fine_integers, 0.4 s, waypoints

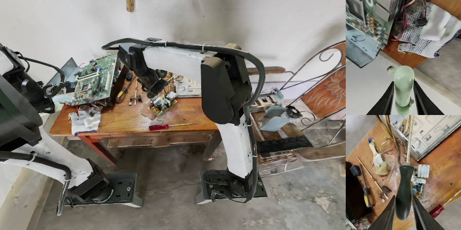R 377 53 124, 46 -14 -88, -61 -77 -20, 31. L 279 460 126, 18 20 -96, -81 -53 -26, 35. Camera -81 5 560, 58 -4 -81, -4 -100 2
37744,5299,12388,-28207,10616,-7751,3125,27869,46034,12625,-25383,13560,-954,3495

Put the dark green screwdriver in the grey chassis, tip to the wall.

43085,-10432,11975,-31110,6107,-7110,0,27873,46034,12631,-25382,13559,-955,0
